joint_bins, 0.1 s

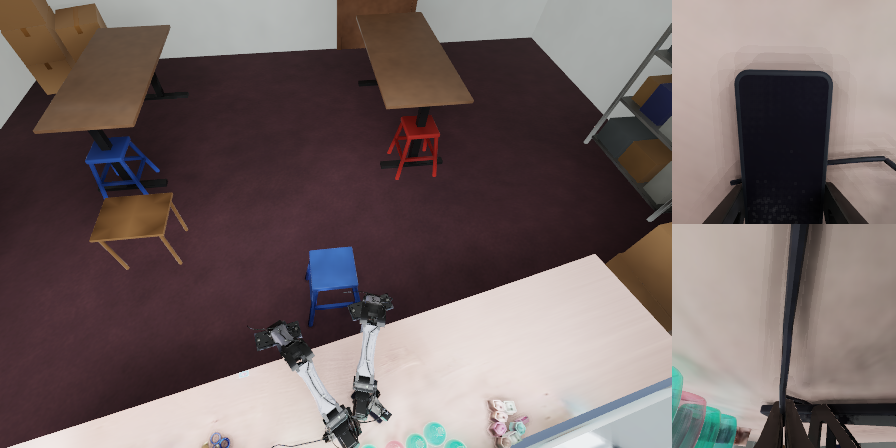R joints 18 134 107 -50 -24 104, 452 -5 29, 6 46 -88, -99 -9 -12, 3. L joints -28 123 90 -50 -12 -59, 399 66 19, 20 14 -97, 53 -85 -2, 53. Camera 587 -136 1597, -56 18 -81, 31 95 0

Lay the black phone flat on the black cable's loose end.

128 128 128 128 128 128 0 128 127 126 130 128 128 116
